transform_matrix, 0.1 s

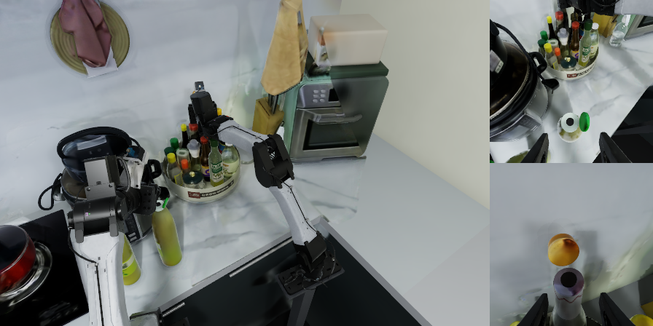R 652 -149 278, 94 -23 -25, -23 -97 0, 49. L 217 142 373, 64 -49 -59, -61 -79 0, 49. Camera -370 167 973, 65 -32 -68, -44 -90 0
right matrix: 0.242 -0.232 0.942 0.652 -0.054 -0.973 -0.225 -0.149 0.969 0.004 -0.248 0.278; gripper: 0.049
left matrix: 0.471 -0.607 0.640 0.217 -0.364 -0.795 -0.486 0.142 0.804 -0.004 -0.595 0.373; gripper: 0.049

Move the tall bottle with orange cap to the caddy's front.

right matrix: 0.228 -0.204 0.952 0.668 -0.041 -0.979 -0.200 -0.147 0.973 0.007 -0.231 0.276; gripper: 0.048
left matrix: 0.470 -0.607 0.641 0.217 -0.363 -0.795 -0.486 0.142 0.804 -0.004 -0.594 0.374
